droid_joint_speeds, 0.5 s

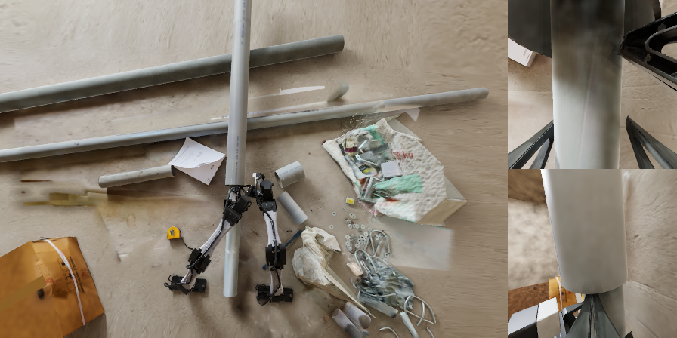R joints 11 141 118 -18 -51 48, 572 0 128, 31 86 -41, 0 -43 -90, 0. L joints -30 135 122 -58 -19 -29, 492 30 88, 44 13 -89, 7 -99 -11, 91. Camera 378 -85 1459, 23 2 -97, 10 -100 0

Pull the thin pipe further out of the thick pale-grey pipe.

[0.00, 0.02, 0.02, -0.01, -0.02, 0.00, 1.00, 0.00, 0.00, 0.00, 0.00, 0.00, 0.00, 0.00]
